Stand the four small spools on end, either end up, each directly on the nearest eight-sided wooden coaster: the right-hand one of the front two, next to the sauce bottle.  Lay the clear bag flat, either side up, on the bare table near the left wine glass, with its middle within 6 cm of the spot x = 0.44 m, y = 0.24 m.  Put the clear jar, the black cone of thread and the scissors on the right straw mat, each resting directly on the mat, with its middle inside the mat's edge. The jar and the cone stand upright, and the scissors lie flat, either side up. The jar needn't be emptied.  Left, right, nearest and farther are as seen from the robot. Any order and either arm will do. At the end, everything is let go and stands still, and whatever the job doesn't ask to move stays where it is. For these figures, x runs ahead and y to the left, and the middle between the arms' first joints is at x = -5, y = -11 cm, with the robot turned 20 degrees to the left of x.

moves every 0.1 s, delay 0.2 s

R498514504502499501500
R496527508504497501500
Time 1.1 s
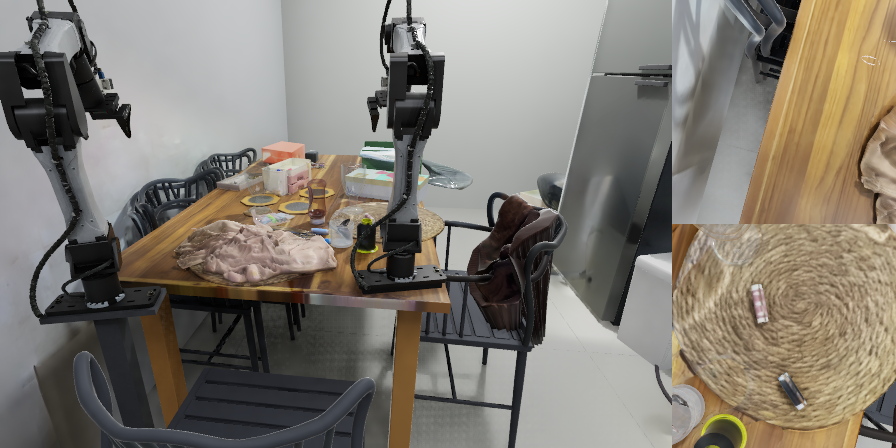C522 R537539511495589546599498515093 L363539484495589546599498514093

R494538512506496502468
R492534517510495502468
R491530522513494502483
R491528525515494502471
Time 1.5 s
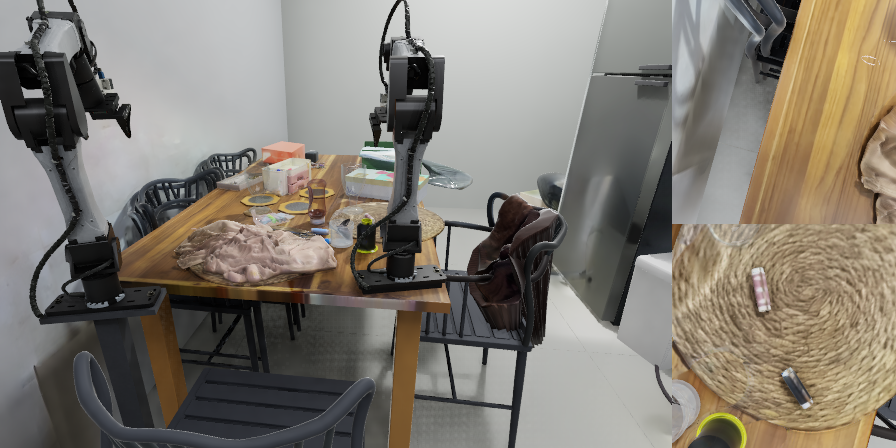C522 R537552510494590543599499516071 L363539484495589546599498514093

R490528526515493503472
R489528526515493503485
R489527526516493503500
R489527526516493503500
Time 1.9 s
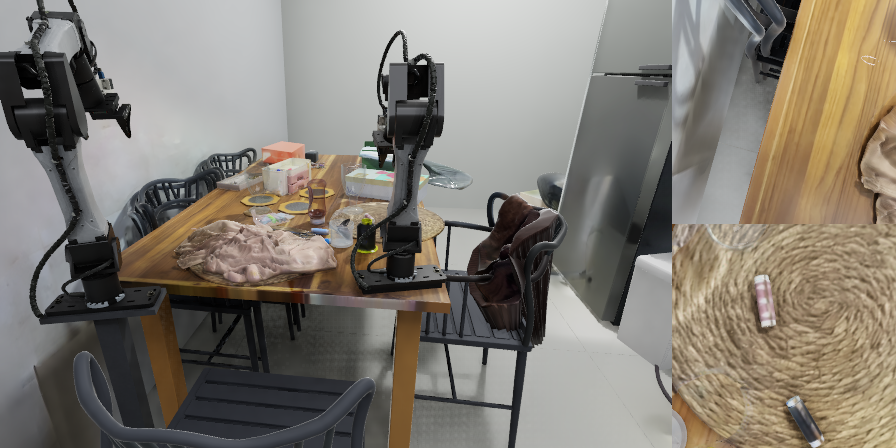C522 R535566514491587548598500519035 L363539484495589546599498514093

R488526526516493503500
R488524527516493502500
R488522527516493502500
R489520525514493502500
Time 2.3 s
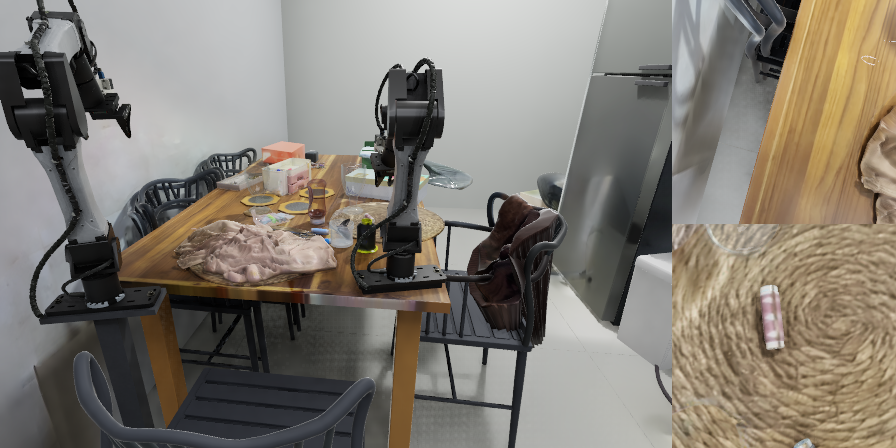C522 R533582518486583554597501523035 L363539484495589546599498514093

R491515523513494502500
R492505519511495502500
R493502517510495502500
R493502515509495501500
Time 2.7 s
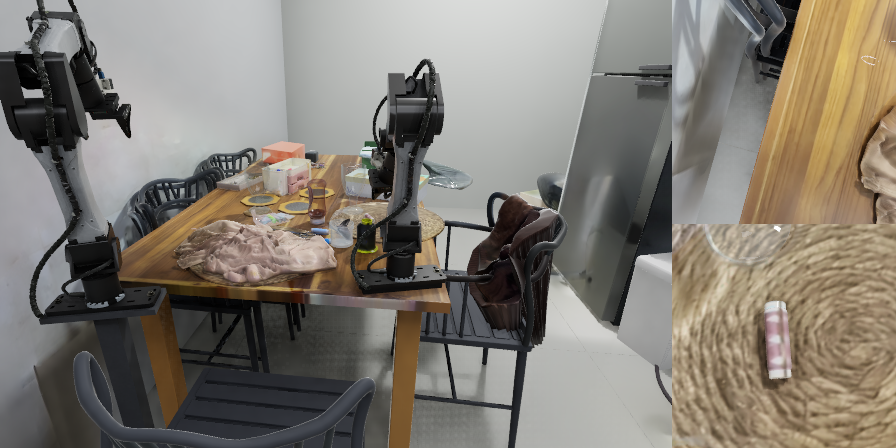C522 R532591521483579559596501527035 L363539484495589546599498514093

R493506511507496501500
R494507509505496501500
R494505508505496501500
R494504508505496501500
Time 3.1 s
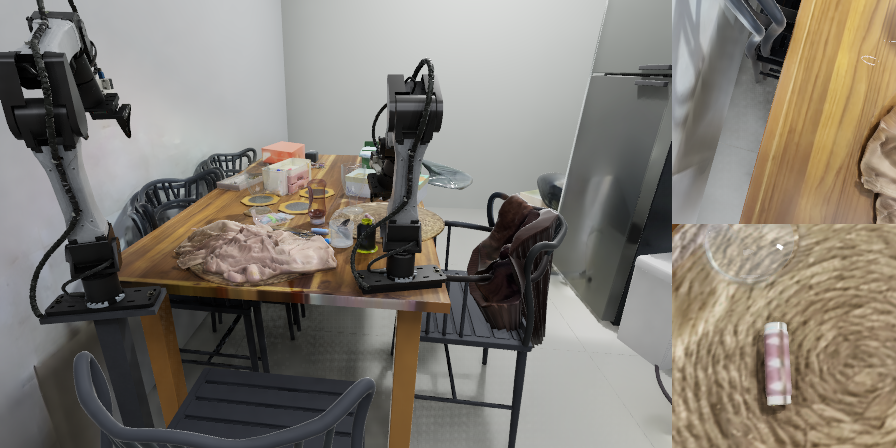C522 R531594524481576562596500528035 L363539484495589546599498514093

R494505507505496501500
R494505507505496501500
R494502506504497501500
R495499505504497501500
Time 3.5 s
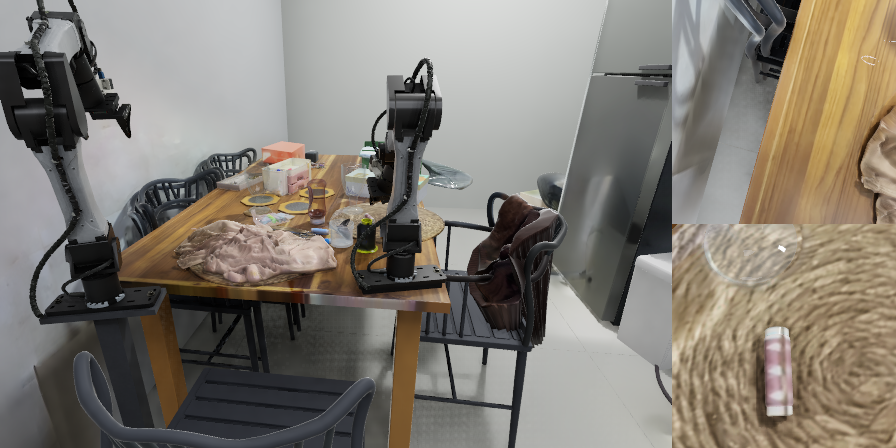C522 R530596525480575563596500530035 L363539484495589546599498514093

R495497504503497501500
R495498503503497501500
R495499502502498501500
R495499502502498501500
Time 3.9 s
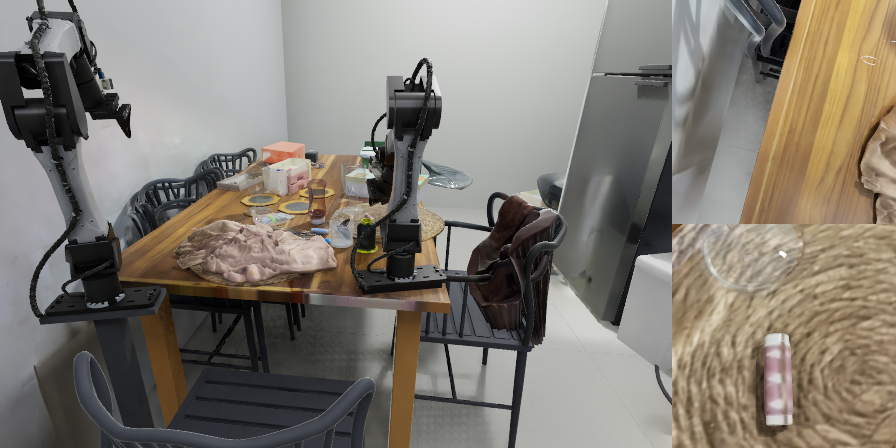C522 R530596526480574565595500530035 L363539484495589546599498514093

R496499501
R497500501
hold
hold
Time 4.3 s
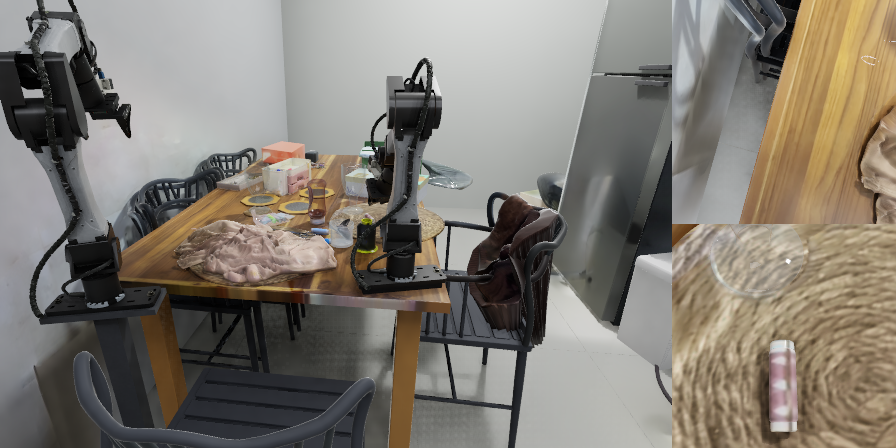C522 R529596526478572566595500531034 L363539484495589546599498514093

hold
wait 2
R498509506
R497519512
R495529519
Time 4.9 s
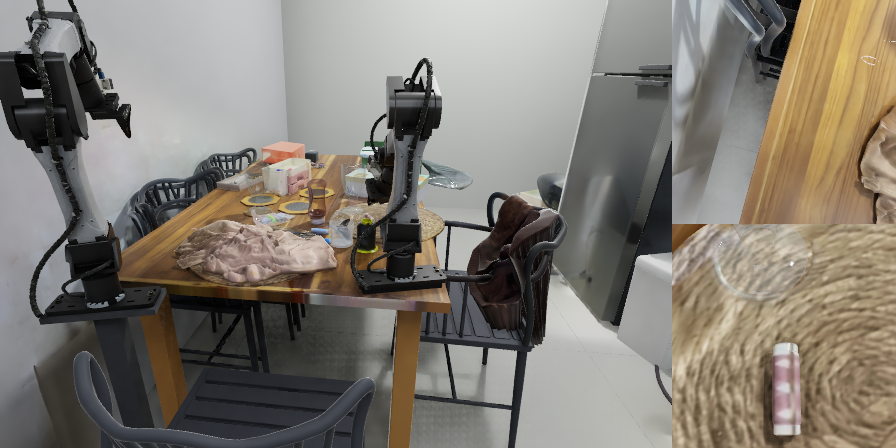C522 R529596527478572566595500532034 L363539484495589546599498514093

R495532524
R497524525503502499500
R500516523505503499500
R502506520506503499500
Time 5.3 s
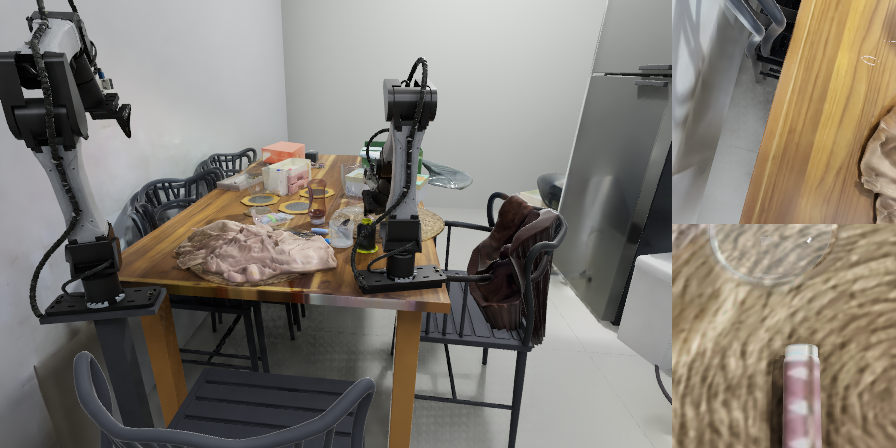C522 R526608530476575561594502534034 L363539484495589546599498514093

R502504516505503500500
R503502513504503500500
R503502510503503500500
R503501507501503500500
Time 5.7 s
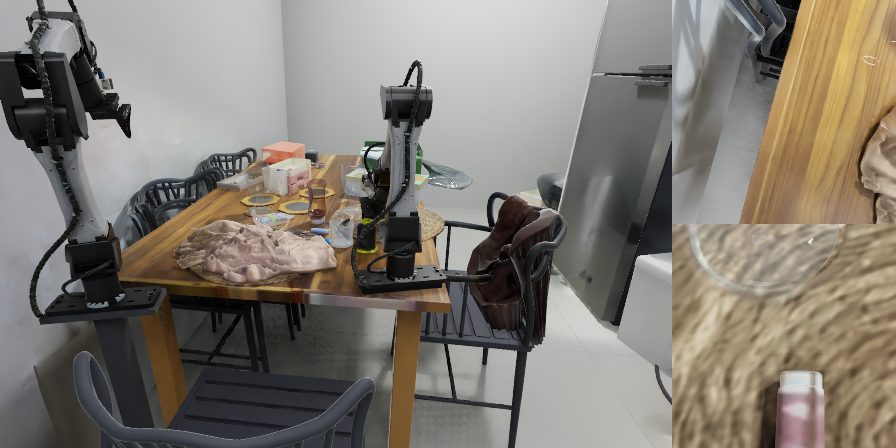C522 R525613534476573564594500535034 L363539484495589546599498514093

R503501504
R503502503499503499495
R503502502499503499495
R503501502499503499494
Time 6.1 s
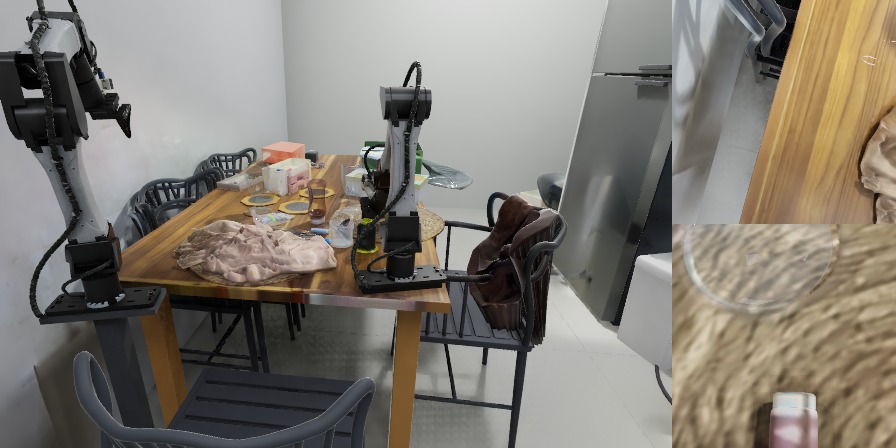C522 R525613535476572565594500535033 L363539484495589546599498514093

R504501502499503500494
R503501502499502499494
R503501501499501499494
R502501500499501499494
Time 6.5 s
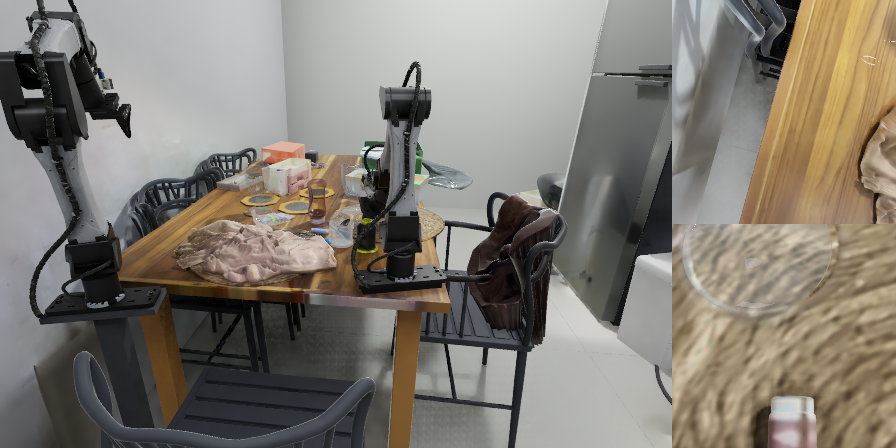C522 R525613536477572566594500533024 L363539484495589546599498514093

R501502499499500500494
R501502498499500500494
R500501498499500500494
R500501498499500500494
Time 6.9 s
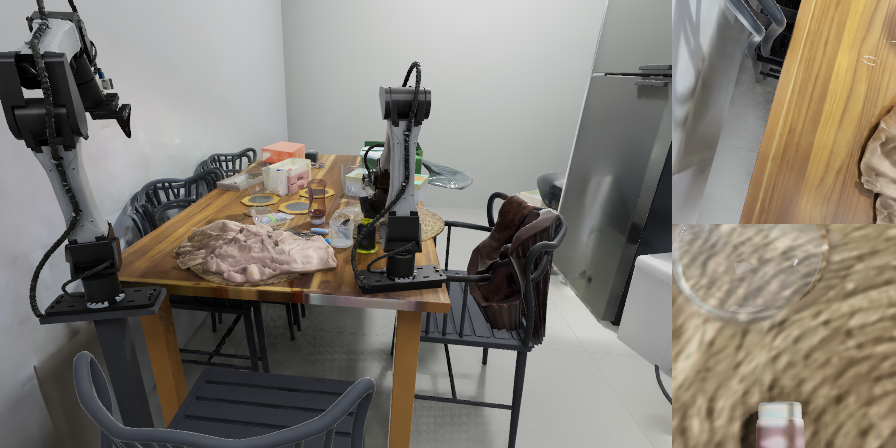C522 R526613537478572566595500532017 L363539484495589546599498514093

R500501498499500500495
R500501498499500500495
R504493498499503500507
R507485497499506500500
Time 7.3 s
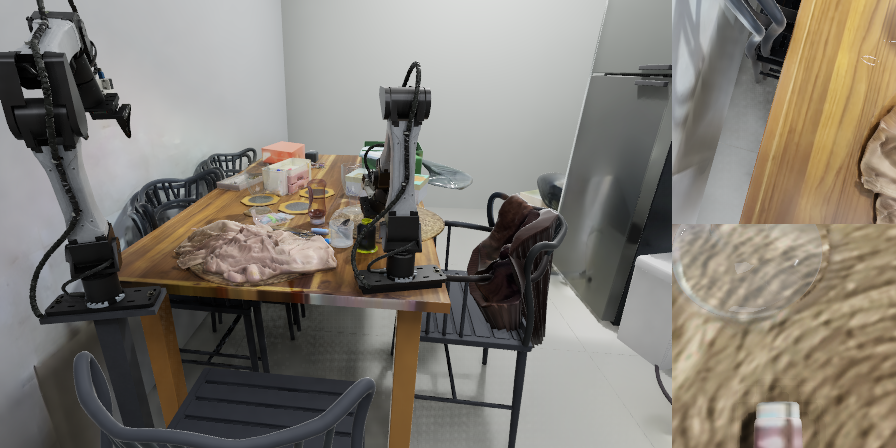C522 R526613537478572566595500532016 L363539484495589546599498514093

R510486497500508500500
R510487499501508500500
R510489502503508501500
R510490502503508501500
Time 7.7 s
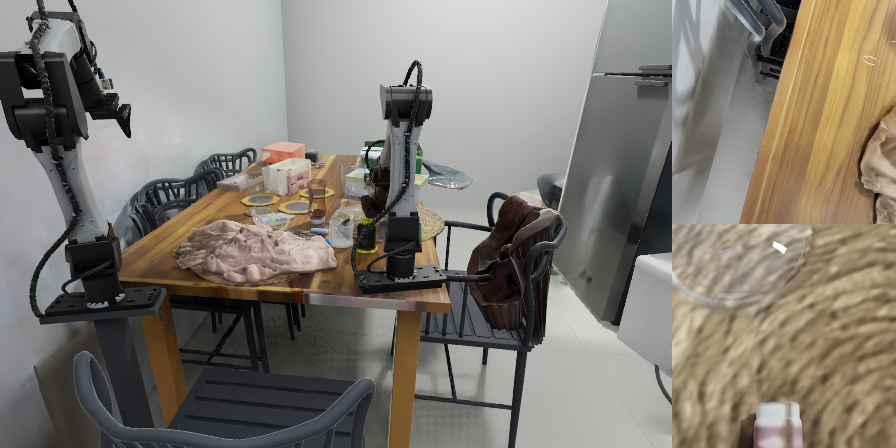C522 R528611535482575564596500527016 L363539484495589546599498514093

R511489502504508501500
R508489502505506501500
R505490502505504501500
R502490502505502501500
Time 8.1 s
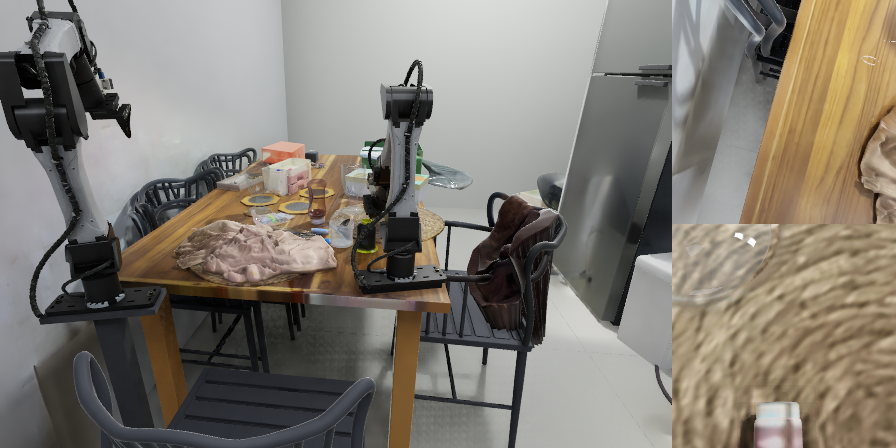C522 R530611535486575564598500521016 L363539484495589546599498514093

R501489504505501501500
R501488504505500501500
R501488504505500501500
R501490504505500501500
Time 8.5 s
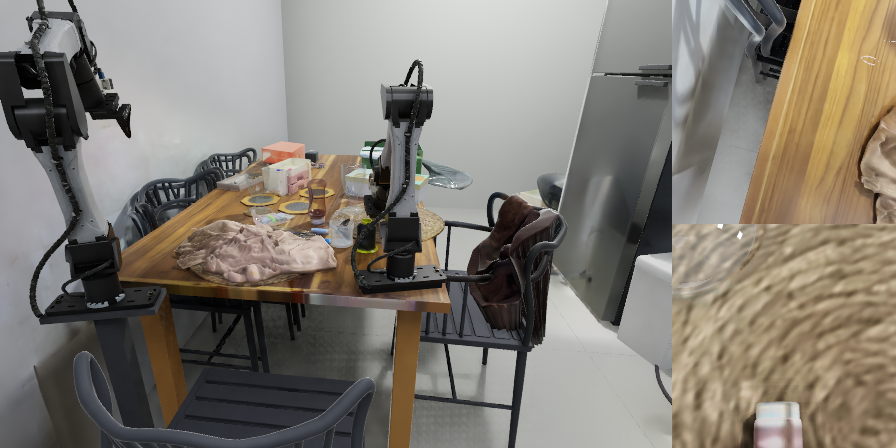C522 R531612534487576564598500519016 L363539484495589546599498514093

R500494503504500500500
R499497503
R499498503
R499498502
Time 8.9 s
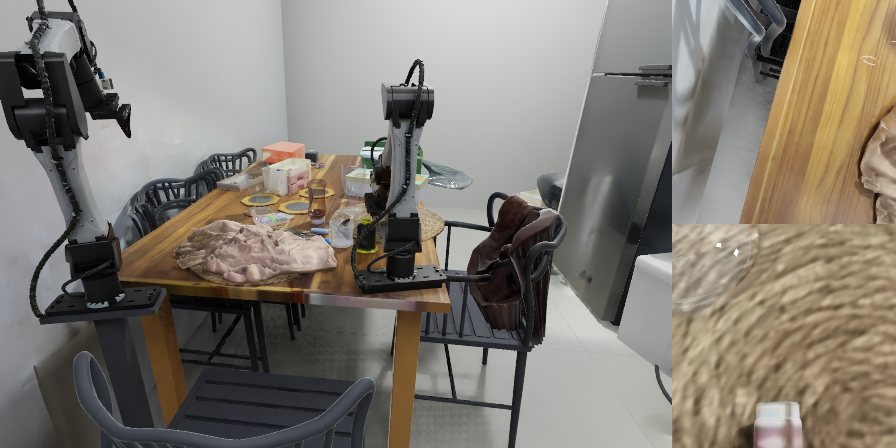C522 R531610535488573567598499519016 L363539484495589546599498514093

R499499501
hold
hold
hold
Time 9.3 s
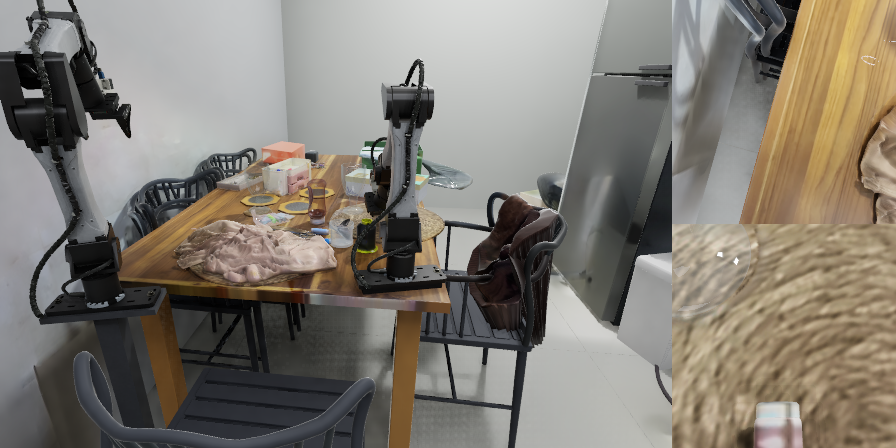C522 R531609535488572568598499518016 L363539484495589546599498514093

R505500499499504500500
R511500498499508501500
R518501496499512500500
R521502495499514500500
R520502496500513499500
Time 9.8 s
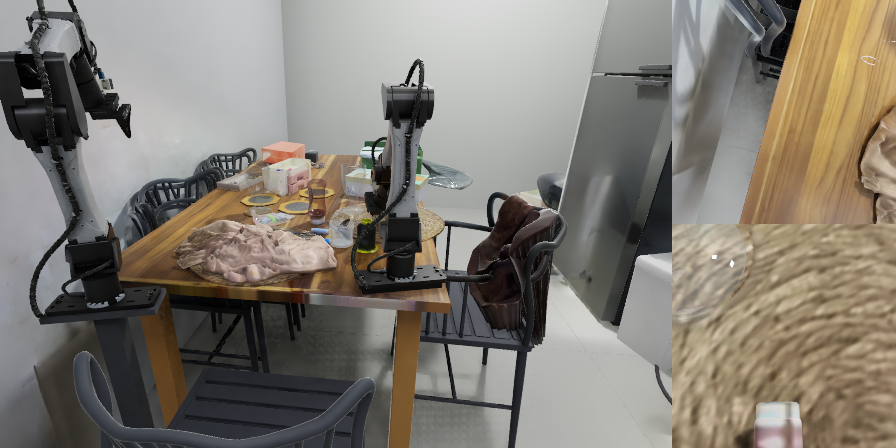C522 R533609535490572568599500514016 L363539484495589546599498514093

R517503498500512499500
R514503499500510499500
R512502500500508499500
R509505500500506499500
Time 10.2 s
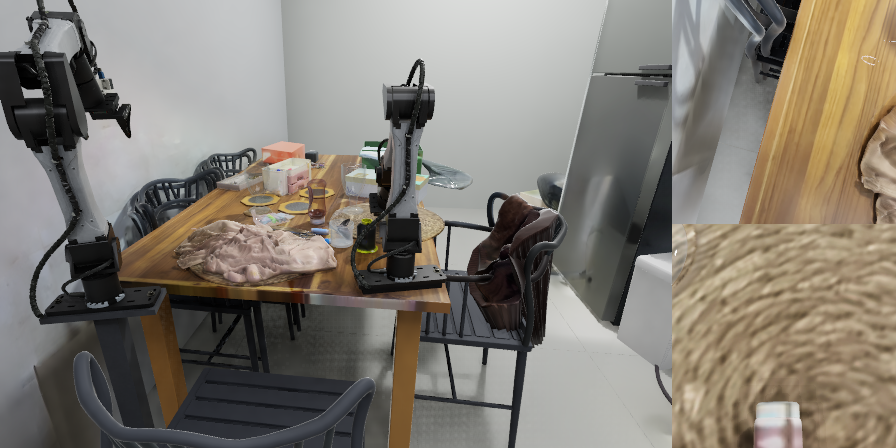C522 R537610534498573568600500503016 L363539484495589546599498514093

R507509500500505499500
R505510499500503499500
R504512499
R503512499
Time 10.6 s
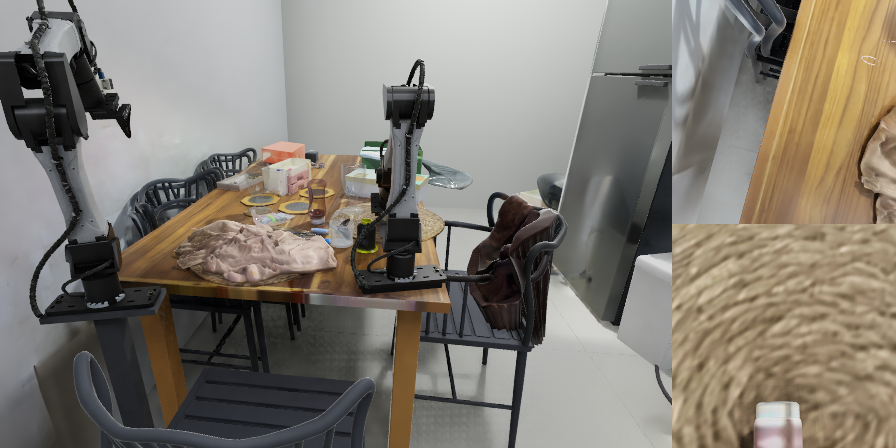C522 R538610534500572570600500500016 L363539484495589546599498514093

R503510500
R503508500
R503507499
R503507499
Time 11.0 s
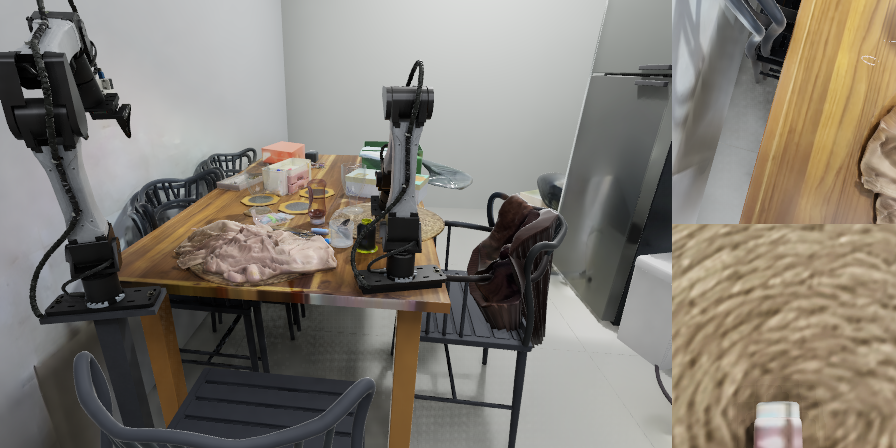C522 R538612534501571570600500499016 L363539484495589546599498514093

R503507498498502500517
R503508498497502500517
R503507498497501500511
R502504499
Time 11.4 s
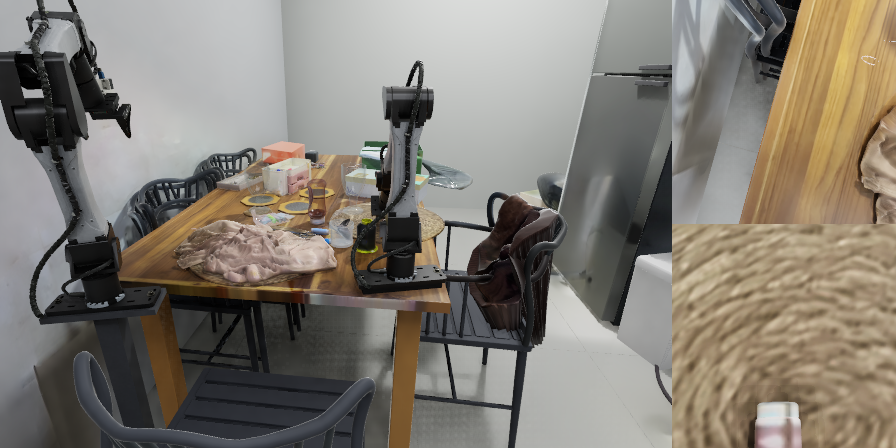C522 R539612534501571570600500499027 L363539484495589546599498514093

R502503499
R501503499
R501502499
R501503498
R501502498
R500502498
R500502498
R500502498
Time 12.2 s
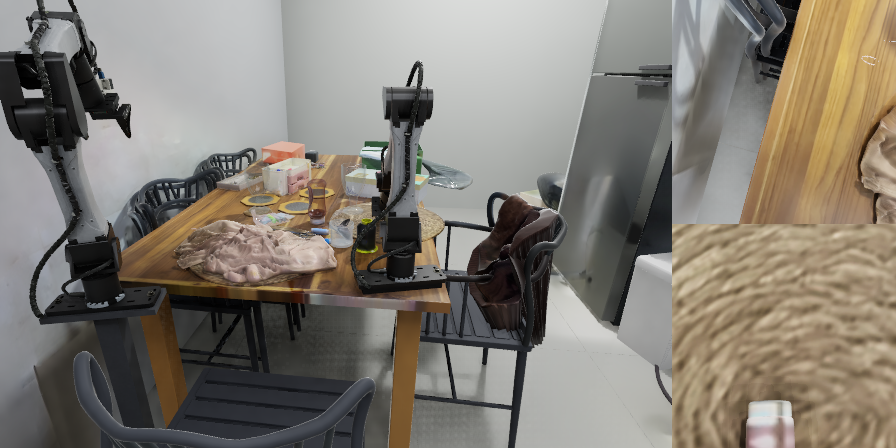C522 R539613534501572570600500498033 L363539484495589546599498514093

R500502498
R500502498
R500502498
R500502498
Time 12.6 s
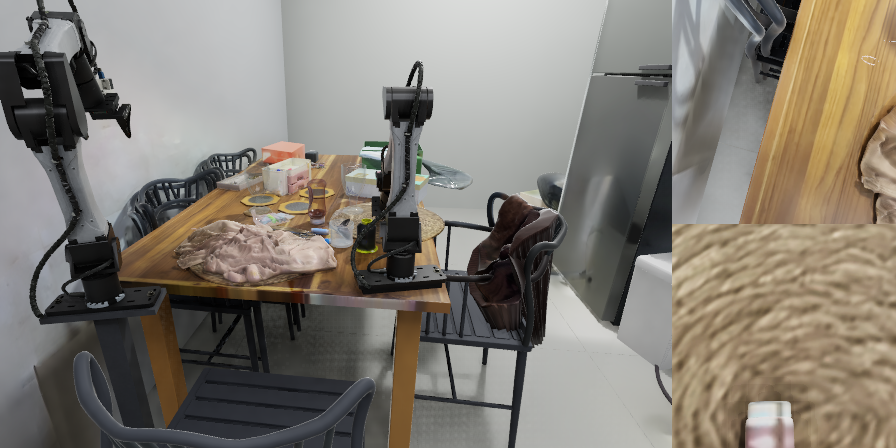C522 R539613534501572569600500498033 L363539484495589546599498514093

R500502498
R500502498
R500502498
R500502498494500500500
R500502498489500500500
R500502497482500500500
R499501496478500501500
R499501495476500501500
R498501494475500502500
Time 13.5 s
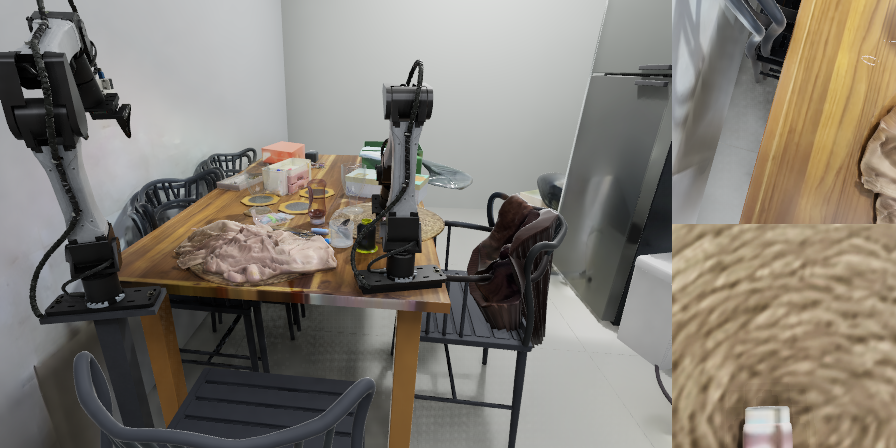C522 R539613535501580560600500498033 L363539484495589546599498514093

R498501492474500502500
R498501492474500503500
R497500491474500503500
R497500490473500504500
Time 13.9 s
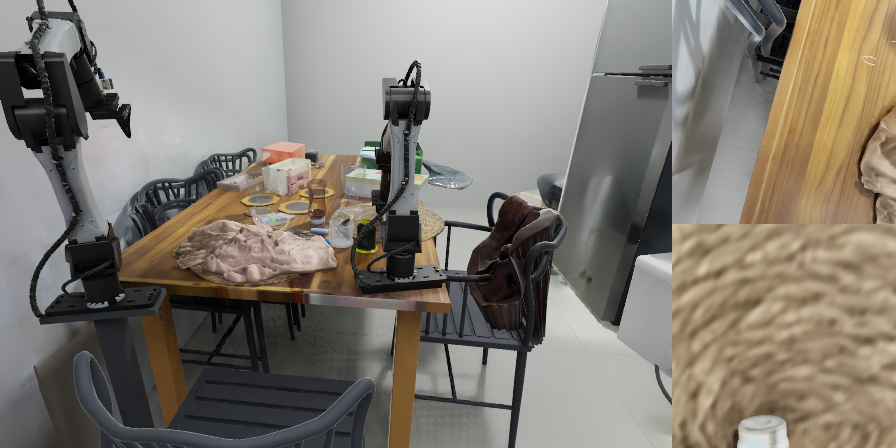C522 R540613535501592538600501497033 L363539484495589546599498514093

R496499490473500504500
R496497490473500504500
R495495489473499503500
R495493489473499503500
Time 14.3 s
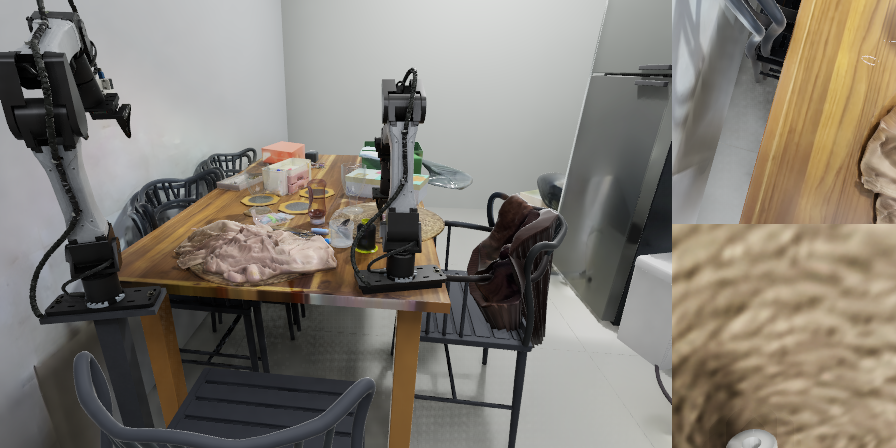C522 R540613536499600509600501496033 L363539484495589546599498514093

R494492489473499502500
R494491488473498501500
R494493486476498500500
R494494485479498499500
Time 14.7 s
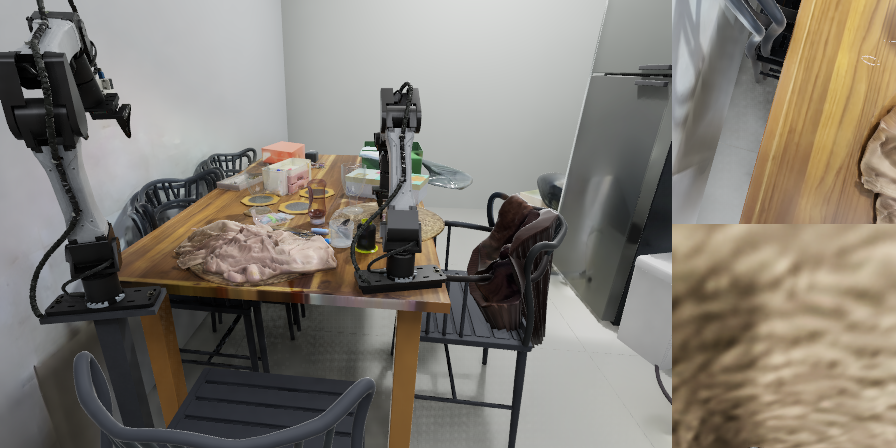C522 R541613537497599485600502496033 L363539484495589546599498514093

R494496484484498499500
R494498487488498499500
R494500490492498499500
R494502495496499499500
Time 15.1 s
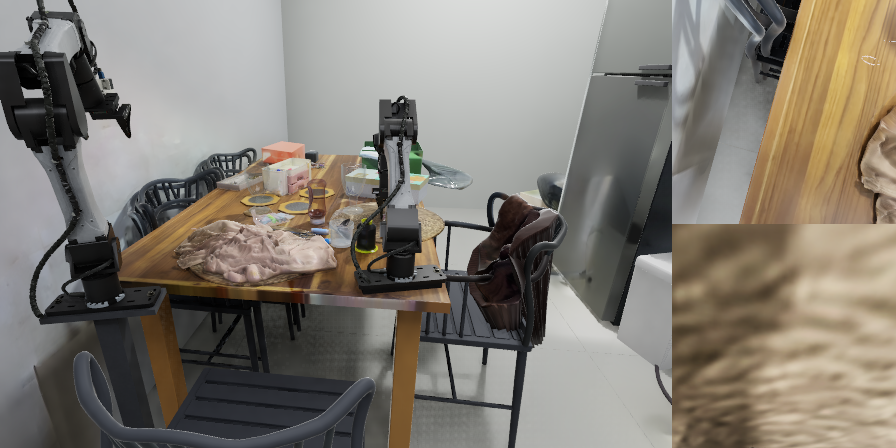C522 R541613535498595469600501496033 L363539484495589546599498514093

R494502497
R494501498
R494501498499499500495
R494501498499499500495
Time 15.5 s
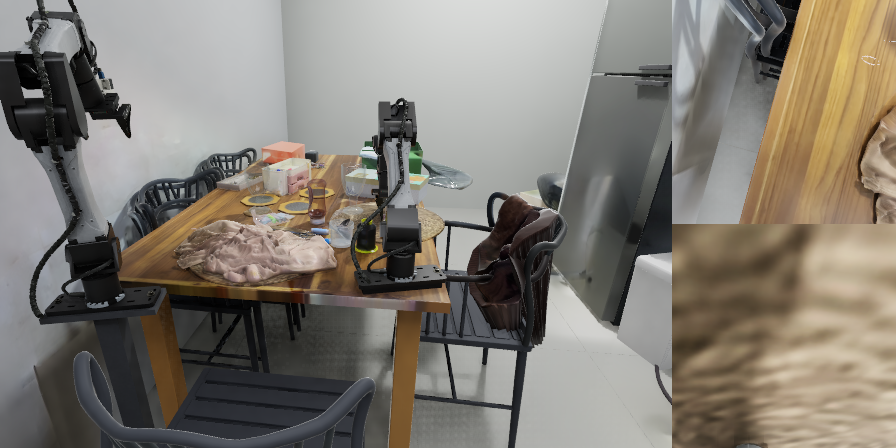C522 R541613534499594465600500497033 L363539484495589546599498514093

R494502498499499500494
R494501498499499500494
R494501498499499500494
R496501498499500500494
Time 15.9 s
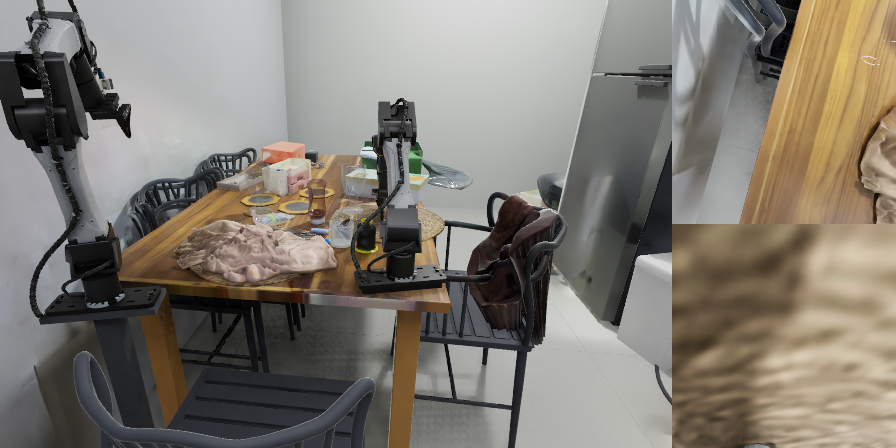C522 R540613534499594465600500497026 L363539484495589546599498514093

R498501498499500500494
R499501499499501500494
R499501499499500501494
R499501499499500501494
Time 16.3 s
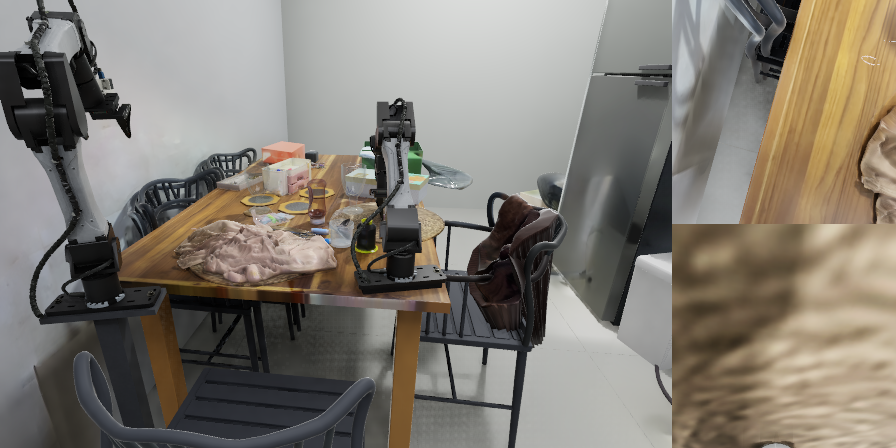C522 R539613533500594465600499498017 L363539484495589546599498514093

R499501500499500501495
R500501500499500500495
R500492500500500500507
R500482500
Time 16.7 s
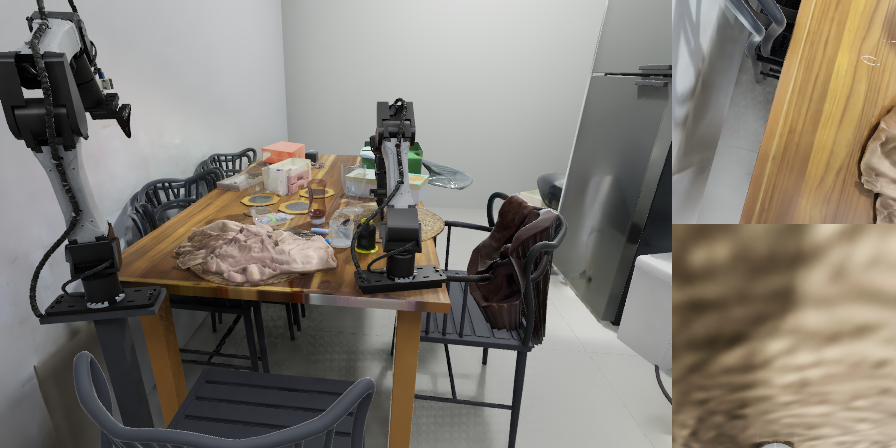C522 R539613533500593464600499498016 L363539484495589546599498514093

R499474499504502500500
R499467502509504500500
R499470503510503500500
R499472506510502500500
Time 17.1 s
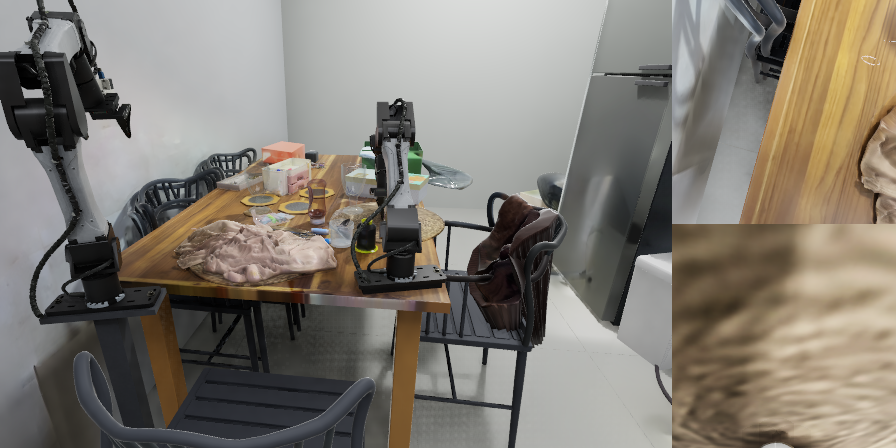C522 R539612532500592462600499497016 L363539484495589546599498514093

R499478509509501500500
R500485508508501500500
R500486507507501500500
R500486507507501500500
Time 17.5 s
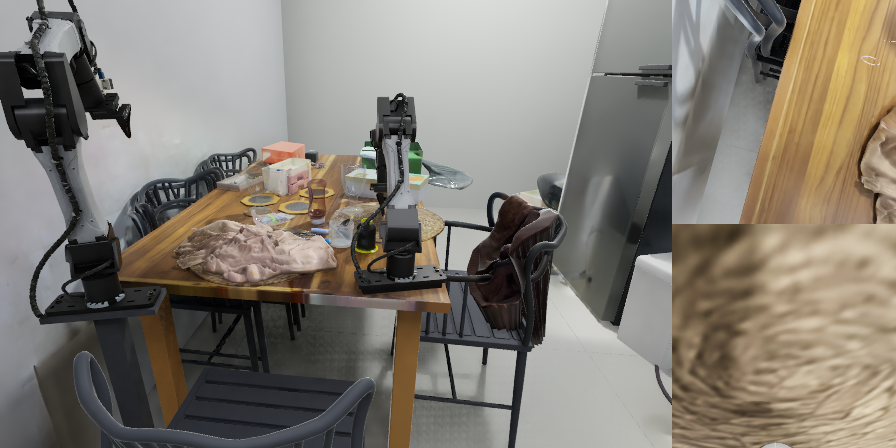C522 R539608531500593464600499496016 L363539484495589546599498514093

R500486508507501500500
R500489507506501500500
R500495504503500500500
R500500502
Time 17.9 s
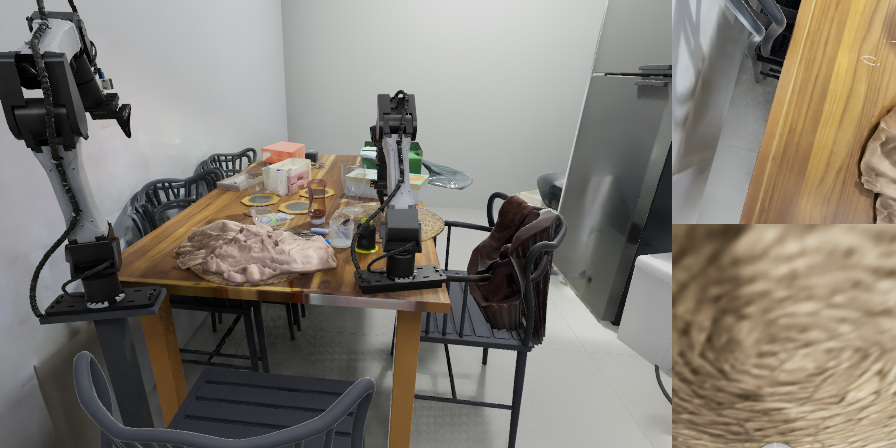C522 R539605533500595469600499495016 L363539484495589546599498514093

R500502501
R500502500
R500502500
R500502500
R500502500
R500502500
R500502500
R500502500
hold
R498492499504502500500
R496482497509505500500
R491469495515508499500
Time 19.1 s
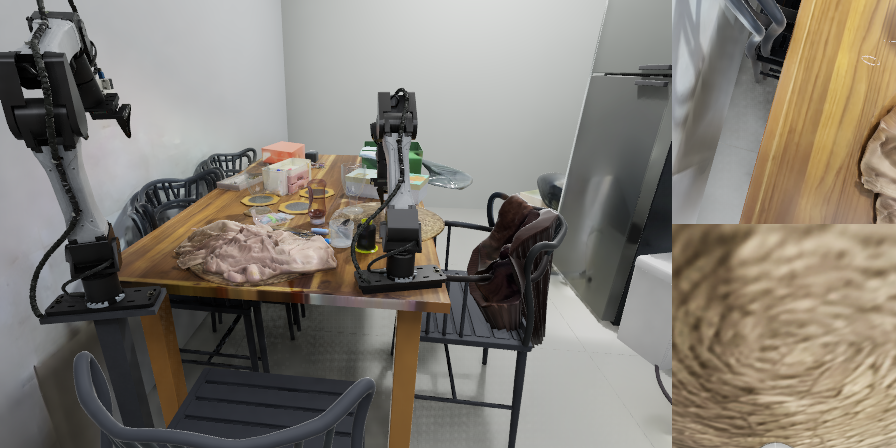C522 R539604533500596471600499495016 L363539484495589546599498514093

R486455497522510498500
R481450502526511496500
R477454505526512495500
R474462508525514494500
